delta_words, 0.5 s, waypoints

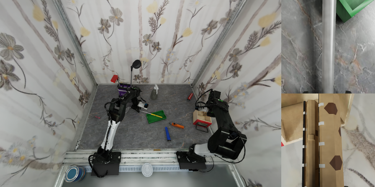R 574 709 389, 59 80 14, 28 -36 89, 27. L -4 870 503, 30 93 -20, -40 -7 -92, 35. Camera 897, 1 78 63, 100 -1 0

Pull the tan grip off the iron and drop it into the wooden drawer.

R down 39 away 1 tipaway 1 open 32 L left 5 up 34 away 6 tipaway 1 open 1
